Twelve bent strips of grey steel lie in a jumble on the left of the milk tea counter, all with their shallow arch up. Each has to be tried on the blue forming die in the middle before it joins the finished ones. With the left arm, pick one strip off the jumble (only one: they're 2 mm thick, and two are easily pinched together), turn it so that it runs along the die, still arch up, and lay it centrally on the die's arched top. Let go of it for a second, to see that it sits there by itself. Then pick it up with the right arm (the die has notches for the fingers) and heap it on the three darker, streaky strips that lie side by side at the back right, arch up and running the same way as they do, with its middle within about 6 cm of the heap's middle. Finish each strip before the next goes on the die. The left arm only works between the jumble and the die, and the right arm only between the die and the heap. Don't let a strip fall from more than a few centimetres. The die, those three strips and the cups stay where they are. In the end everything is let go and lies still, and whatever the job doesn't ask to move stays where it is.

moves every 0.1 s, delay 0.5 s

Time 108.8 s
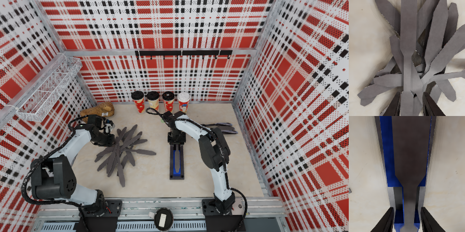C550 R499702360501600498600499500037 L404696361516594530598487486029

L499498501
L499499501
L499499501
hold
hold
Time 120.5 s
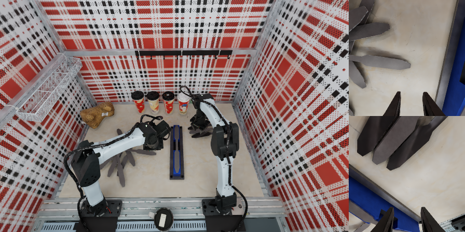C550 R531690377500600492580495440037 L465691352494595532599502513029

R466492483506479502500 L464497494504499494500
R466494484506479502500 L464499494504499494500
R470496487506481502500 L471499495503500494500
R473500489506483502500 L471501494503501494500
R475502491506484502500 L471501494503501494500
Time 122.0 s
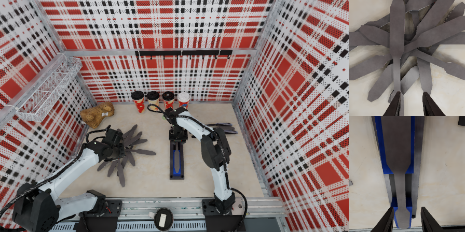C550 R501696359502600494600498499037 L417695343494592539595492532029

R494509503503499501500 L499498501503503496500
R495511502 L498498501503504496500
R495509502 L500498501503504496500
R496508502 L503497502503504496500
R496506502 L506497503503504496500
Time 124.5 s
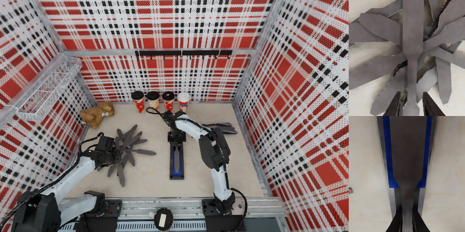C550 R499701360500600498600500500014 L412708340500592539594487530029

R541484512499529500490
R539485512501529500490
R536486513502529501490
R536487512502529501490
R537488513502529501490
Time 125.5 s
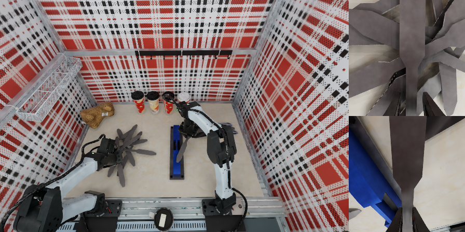C550 R519694370501600496588497453014 L412710343502591542594485530029

R531491516503527500490 L500488500500500500488
R528492516503524500490 L500477500
R524494513502521500490 L504468501497506502490
R521494511502518500490 L507462504497511504490
R515493508502513500490 L508469504497511504490
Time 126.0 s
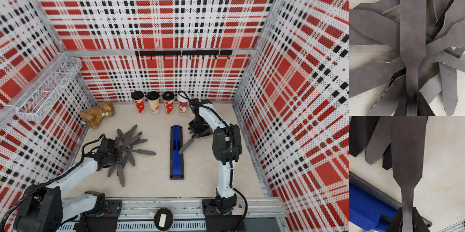C550 R533694375500600496566497425014 L412710343501591542594485530013

R513493507502511500490 L509480500495512505490
R513493508502510500490 L510488496493514506490
R514493508502510500490 L511488498494514505490
R514493508502510500490 L511486502497513505490
R514492507501510500490 L511486503498512504490
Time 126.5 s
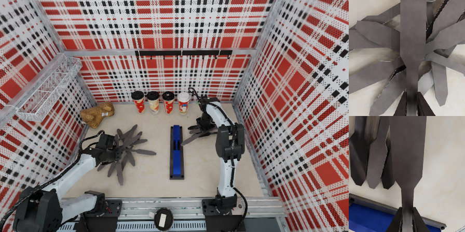C550 R541695379500600497546497411014 L413701344501591540596487527013

R513492507501509500490 L510488503498511504490
R513493506501509500490 L509488503498510504490
R513493504501509500490 L509489504498510504490
R510493502500507500490 L509489504499510504490
R508492502501505500490 L509489504499510504490
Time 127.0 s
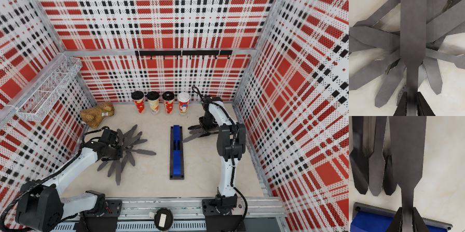C550 R544695381500600497537498407014 L416699343502595532599494514013

R506492501501504500490 L506490503500507504490
R505492501501503500490 L504490503501505503490
R505492501 L501491503501503503490
R505492501 L501491503502503502490
R505492500 L501491504502503502490
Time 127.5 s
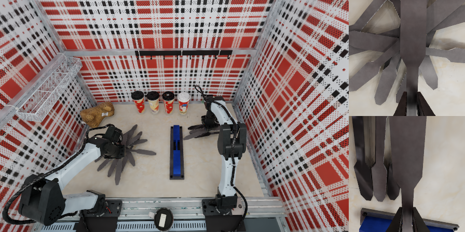C550 R547695383500600498530498405014 L420698343502596527600497505013

R503494500 L502491504502503502490
R502496499 L501492504502502501490
R500497499 L500495502
R500497500 L499498500
R500497500
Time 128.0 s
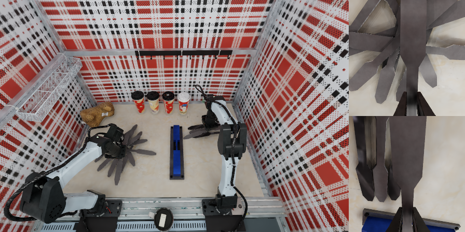C550 R548694383500600498529499404014 L420698343501597526600499502014

R500497500
R500498500
R500498500
hold
R500498500
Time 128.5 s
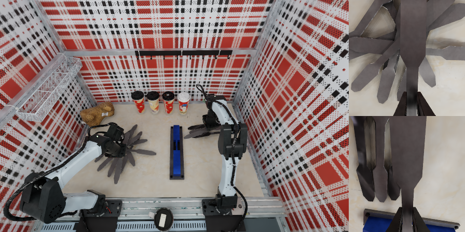C550 R548694383500600498528498404014 L420696344500596527600500500014

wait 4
R510503510500503500490 L515496504
R520509520500507501490 L529493506
R525513525500508501490 L536492508
R526528526497510501490 L537496506
R522539523495509502490 L535498505497495501490
R519540523495509502490 L535499504497495501490
R513542521496507502490 L535500505498495501490
R508542520498505502490 L534501504498495502490
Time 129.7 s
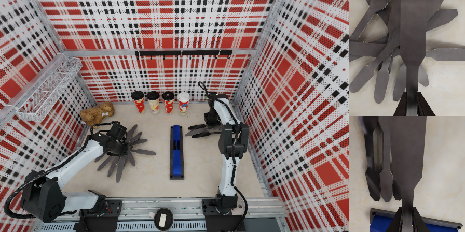C550 R553691388499600503523503403014 L428692346503595530600499496013

R502539515498503502490 L536503504498495502490
R499535513 L538504505497495502490
R498530511 L536505504497495502490
R498524509 L535506504498495503490
R498520506 L535507503498495503490
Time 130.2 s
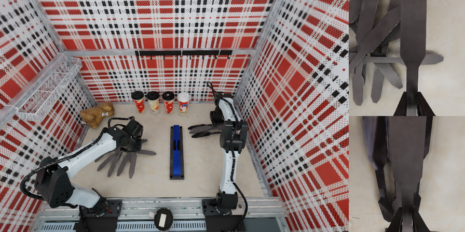C550 R562702396500600500512500401014 L445689349504595530600498495014

R497518504 L534508503498495503490
R498518503 L535509504498495503490
R497518503498501502490 L535509504498496504490
R497518502498500502490 L534509504498496504490
R498516502 L534511503498496504490
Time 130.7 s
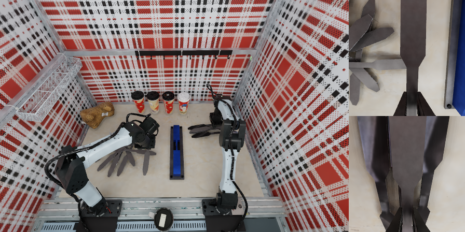C550 R562707398500600501511501401014 L463687353504595530600497496014

R498510501 L534513503497496505490
R499505500 L532514503497496505490
R500500500499500500521 L530521503497497505490
R500498500500500500521 L526527502497497506490
R500498499499500500517 L520535503497497506490
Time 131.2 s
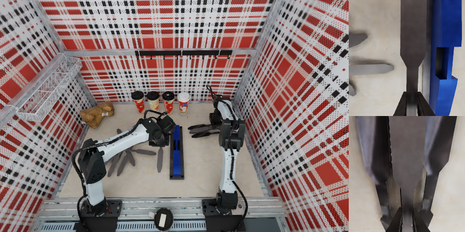C550 R562710399499600500511500401014 L481687356505595531600495497014

R500500497 L516541504497497506490
R500500497 L508540503498497505490
R500501496 L505536504499497504490
R500502495 L502525503500498503490
R500502496 L500520501500498503490
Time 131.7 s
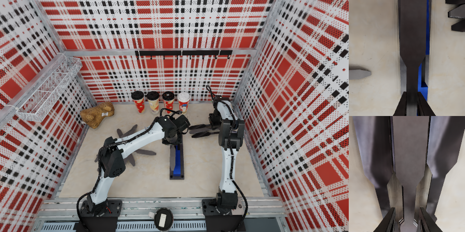C550 R562711400498600500511501401033 L497690359506595530600495497014

R500502497 L498518499499498504490
R500501498 L496519498499498504490
L496519498499498504490
L496519498499498505490
R500489500501500500505 L496517497498499504490
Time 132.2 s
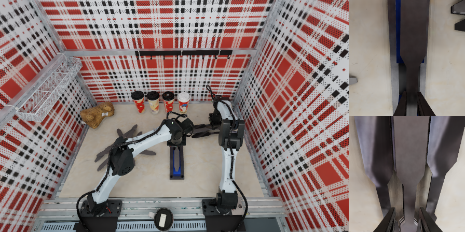C550 R562711400498600500511500401033 L500697361504596529600496498014

R500479501501500500505 L497512497498499503490
R499468500501495500500 L497505498
R498462498501489500500 L498501499
R492465490499483499500 L498500498499500501526
R488468484497479499500 L498499499499500501526
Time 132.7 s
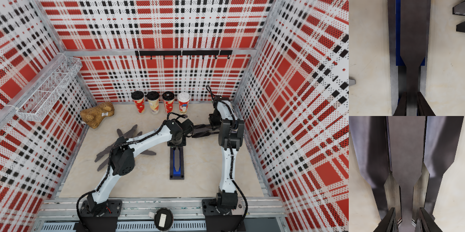C550 R562711399498600498511499401035 L499701361502596529600498500014

R481472479497477499500 L497486499500501501520
R475470479500476499500 L497473499
R468472477500475499500 L488464499501504500500
R465470477501475499500 L478461499501508500500
R466474478502475499500 L463469496501511501490
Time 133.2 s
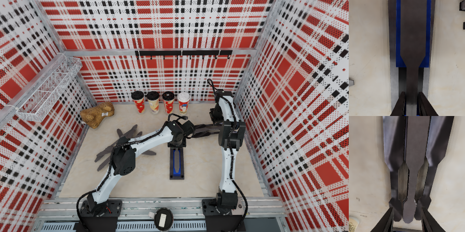C550 R562698400498600501520502402038 L499702361501596529600499500038

R467481476502476499500 L456468497502513499490
R468485476503476500500 L455472501503514497495
R468485480505476500500 L460477504504515495500
R467485484507476500500 L465484503504516494500
R466485485507476501500 L467488502503517494500
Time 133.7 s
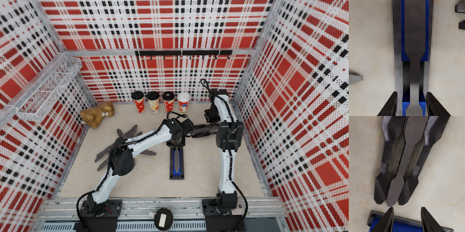C550 R550692392498600497546498411038 L495695359500596528600502496034

R466486485507476501500 L468489503504517493500
R467486485507476501500 L468488503504517493500
R467487484507477501500 L467488503504518493500
R467487483507477501500 L468488503505518493500
R467487483507477501500 L468489502505519494500
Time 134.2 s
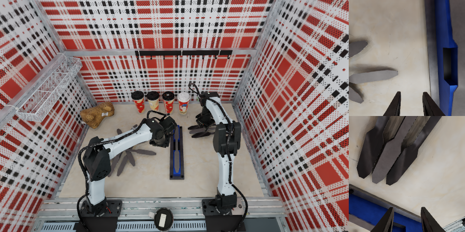C550 R538691381499600492569495428038 L473691357501596529599504483029

R467487483506477501500 L468490501505519494500
R467487483506477501500 L468490501505519494500
R467488482506477501500 L468491501505519494500
R468490481506477501500 L468492501505520495500
R468491481506477502500 L469493500505520495500
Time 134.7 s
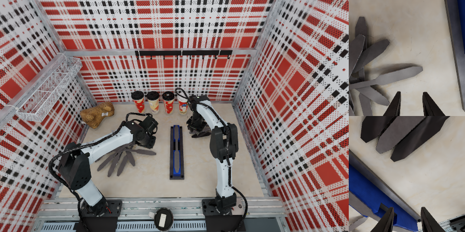C550 R524690373500600493586496449038 L455692357507595530595502470029

R470495484506477502500 L469494500505520495500
R471498486506478502500 L469495499506521494500
R475503490506481502500 L468496500506521494500
R479506494506484502500 L470496500506521494500
R484505498506488503500 L480495501506519495500
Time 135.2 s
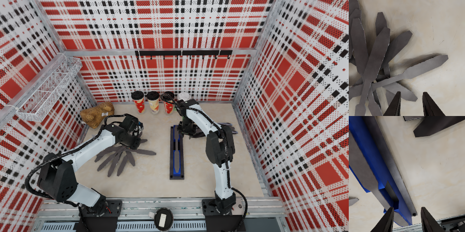C550 R511690365502600493597497475038 L437692356513595530590502456029

R488506501506492503500 L486495500506519495500
R490507503505494502500 L490495499506517495500
R491506502505496502500 L491494499506514494500
R492506503505496502500 L493494499506512495500
R494509502504497502500 L496493500506511495500
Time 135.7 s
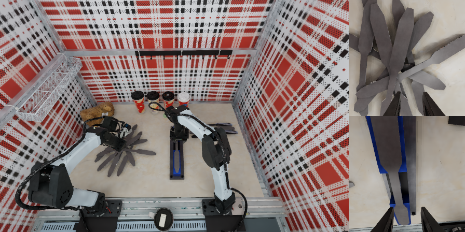C550 R502694359503600494600497495038 L419694355518594528583501445029

R495508503504497501500 L498493500505510495500
R495507503504497501500 L498493501505509495500
R494507504504497501500 L499493500505508495500
R495508502503497501500 L499494500504508495500
R495509502502497501500 L499495499503508495500
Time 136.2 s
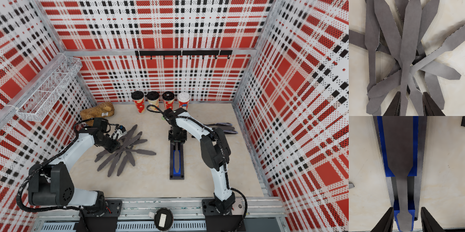C550 R500698359502600495600498498038 L413696355522594527576501436029

R495509501502497501500 L501495499503507495500
R496507501502497501500 L504495500503506494500
R496506500502497500500 L506495500503505494500
R496504500502497500500 L507496500502504494500
R496504500502497500500 L507496500502504495500
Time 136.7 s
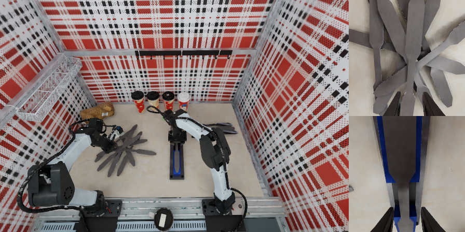C550 R500700360501600497600499498038 L409696355523593528573502432029

R497504500502497500500 L507496500502504495500
R497503500 L505496500502503496500
L504497500501502497500
L502498500
L501498500
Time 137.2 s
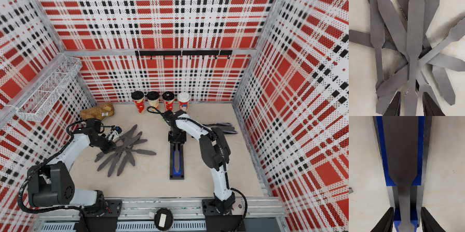C550 R500701360501600497600499498038 L408696355525593528571502430029

hold
hold
hold
hold
hold
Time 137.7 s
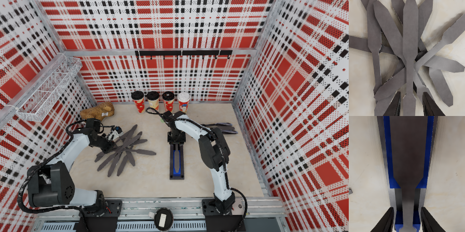C550 R499702361501600499600499501038 L410695355529591529569500428029

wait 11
R501499500500500500462 L499510502
R501499500500500500462 L499521502
R501499500500500500485 L499532502
R500499500500500501487 L499542500499499499500
R501487500499500500487 L499540501
R502474500499500500487 L499535503
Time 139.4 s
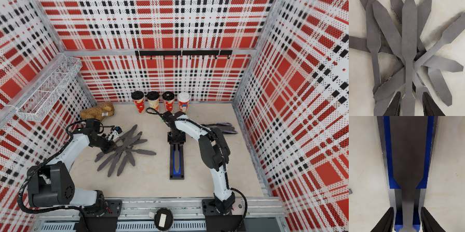C550 R499702360501600499600499501015 L410695355530591528569500428029

R510465504500507501490 L500522504
R517463509501514501490 L501515503
R527471511500521501490 L501510501
R534477514500526501490 L502510498
R537484516501529501490 L502511496
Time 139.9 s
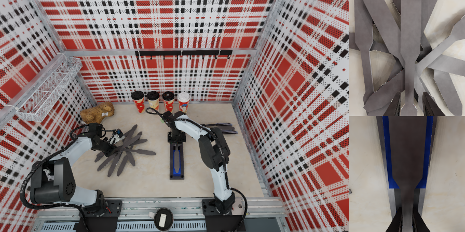C550 R499700360502600498600498501014 L409706355529591528570500428029

R535489516501529501490 L502511495
R533491516502529501490 L502510496
R534493516502530501490 L502506497
R535494516502530501490 L502502499
R535495516502530501490 L501502499
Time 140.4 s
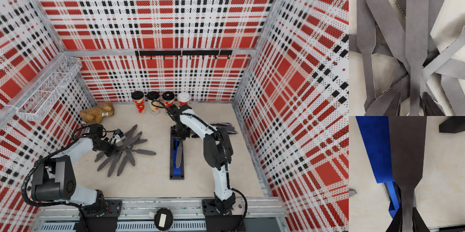C550 R508693364502600497598497480014 L409707356529590531570502428029

R535496516502530501490 L501502499499500500472
R534497517502530501490 L501502499499500500472
R534498517502530501490 L499502500500500501488
R534499519502530501490 L499502500500500501488
R530499519502527501490 L500490500500500501488
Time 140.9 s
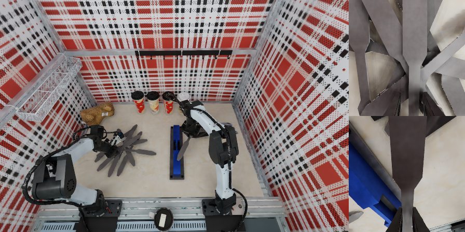C550 R522692370501600497585497447014 L409709356529591529570501428029

R526500519502525501490 L500478500
R521503517501521501490 L502470500498493502490
R519506514500519501490 L504463503497485503490
R516506512499516501490 L507463505498480504490
R514505512500514501490 L509467504497478504490
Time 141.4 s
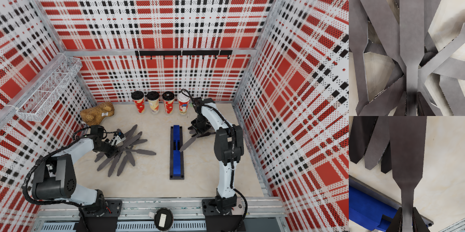C550 R536692375501600498561498421014 L410709355530591529570500428013

R512504511500512501490 L506474502497478504490
R511504510499511501490 L504477503497479504490
R510504510499510501490 L503479504499481504490
R510504509499510501490 L503479505500483503490
R511504507499510501490 L504480505501484503490
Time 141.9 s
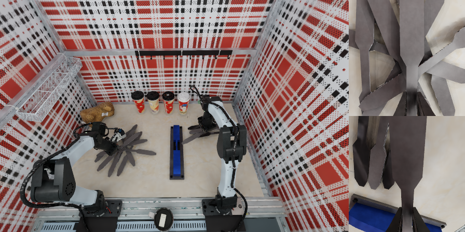C550 R543692379500600499543499410014 L413702355525593527579497438013

R511504507499509501490 L504481506501485503490
R508504506499507500490 L505481506501486503490
R505504505499505500490 L504482507501486503490
R503504504499504500490 L502484506502490503490
R503504504499503500490 L499487505502493503490
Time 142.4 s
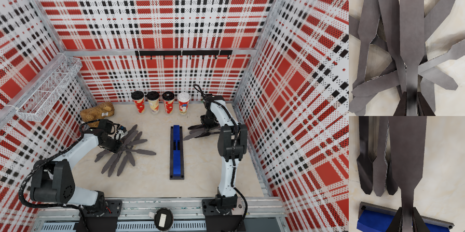C550 R546692381500600499534499406014 L416700354516596524590496456013

R503504504499503501490 L497487505502496502490
R503504504499503500490 L497487506503497502490
R503504504 L498487506503499502490
R503502502 L498487507504499502490
R502501501 L499488506503499502490
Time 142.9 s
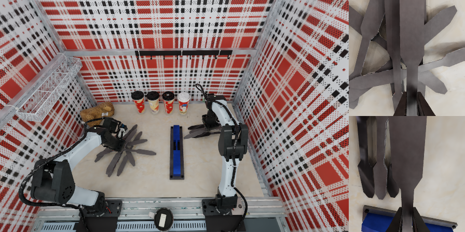C550 R548692382500600500530500405014 L418698354512596524595496468013

L500492503
L500495501
L500498500
hold
L500498500
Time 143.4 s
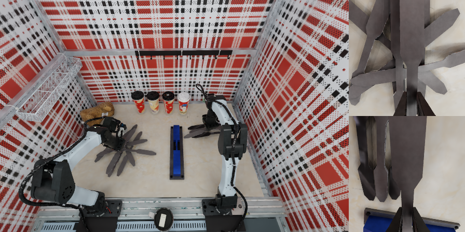C550 R548693383500600499528499404014 L418696356510596525595498470013

L501498500
L501498501
L500498501
hold
hold
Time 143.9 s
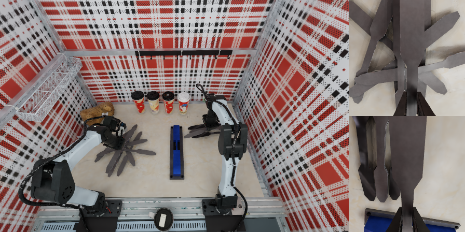C550 R548693383500600499527499404014 L418695356509596526595499470013

R510504509499503501490 L515495501501499499490
R520509519499506501490 L529492502501497499490
R525512523499508501490 L537491502501496498490
R526517522499509500490 L538492502499494498490
R522519520498509500490 L536497501498491499490
R520520521498509501490 L536500501496490500490
R515525519499507501490 L537503500496490501490
R511529514499505501490 L535503501496490501490
R504524509 L536504501497489501490
R500519510 L537505500497489501490
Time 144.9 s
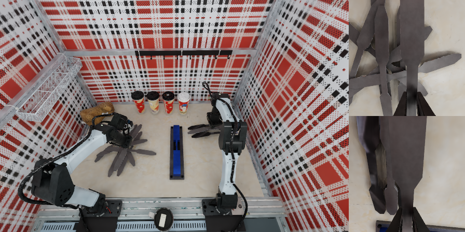C550 R557698392499600498518498402014 L432689357512595530595498470013

R499513511 L536506500498490501490
R499508509 L536508501498490502490
R499505506 L536509501498490502490
R499504505 L535509502498490502490
R499503504 L535509501498490502490
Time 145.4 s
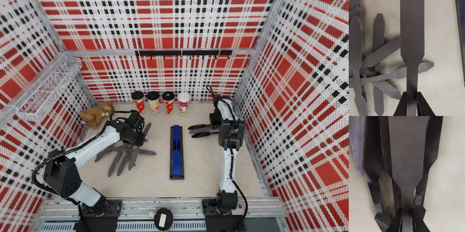C550 R562709397499600494512495401014 L451687357512595529597495477013

R499503503 L535509501498490503490
R499503503 L535510501498490503490
R499503502 L535513501498491503490
R499503501 L534515500498491504490
R499502499 L533515501498491504490
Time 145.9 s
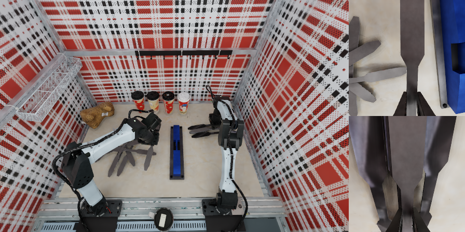C550 R562710398499600496511496401014 L469686357512595530598493484014

R499502498499500500521 L532521502498491504490
R499500498499500500521 L529526503498492504490
R499500498499500500517 L521536504498493505490
R500500498 L516542506498495506490
L508542506499496506490
